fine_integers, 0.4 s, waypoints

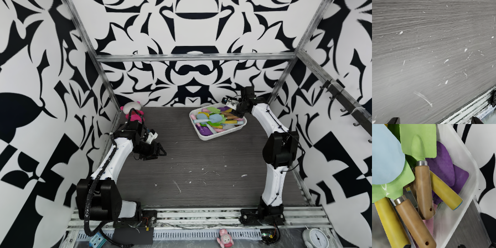R 555 -245 176, 59 10 -80, 75 -43 51, 39. L 258 193 162, 10 -59 -80, -6 -81 59, 60. Camera -120 64 884, 63 -1 -78, -1 -100 0
55463,-24526,17648,23106,15036,8443,3897,25774,19290,16199,25038,-315,1436,6022

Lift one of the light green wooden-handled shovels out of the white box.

55100,-23491,16647,23120,16100,7714,3886,23596,17715,17255,24548,-32,-200,5956
